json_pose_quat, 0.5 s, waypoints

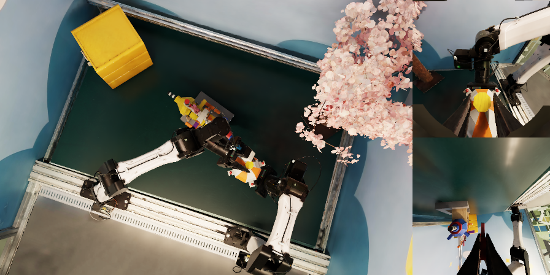R 244 -208 146, 6 75 -66, -97 19 13, 10. L 270 -183 298, -22 -93 -30, -97 19 13, 39. Camera 173 -67 1404, 12 4 -99, 30 -95 0
{"right": {"position": [0.244, -0.208, 0.146], "rotation": [0.280, -0.557, 0.720, 0.305], "gripper": 0.010}, "left": {"position": [0.270, -0.183, 0.298], "rotation": [0.488, 0.541, -0.598, 0.335], "gripper": 0.039}}

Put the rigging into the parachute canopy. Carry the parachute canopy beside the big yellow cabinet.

{"right": {"position": [0.244, -0.208, 0.145], "rotation": [0.278, -0.556, 0.721, 0.305], "gripper": 0.000}, "left": {"rotation": [0.487, 0.542, -0.599, 0.332], "gripper": 0.000}}
